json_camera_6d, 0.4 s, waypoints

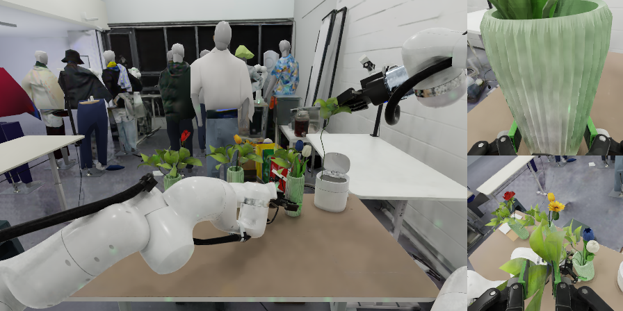R 321 -150 834, -72 25 65, 69 15 71, 31. L 259 198 1098, 85 18 50, 44 29 -85, 72. Camera 606, -1 -94 -33
{"right": {"position": [0.321, -0.150, 0.834], "rotation": [-0.082, -0.955, 0.283, 0.693, 0.150, 0.706], "gripper": 0.031}, "left": {"position": [0.259, 0.198, 1.098], "rotation": [0.296, -0.941, -0.163, 0.444, 0.286, -0.849], "gripper": 0.072}}

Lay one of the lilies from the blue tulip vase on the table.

{"right": {"position": [0.349, -0.093, 0.802], "rotation": [-0.062, -0.782, 0.620, 0.860, 0.273, 0.430], "gripper": 0.000}, "left": {"position": [0.259, 0.198, 1.098], "rotation": [0.296, -0.941, -0.163, 0.444, 0.287, -0.849], "gripper": 0.033}}
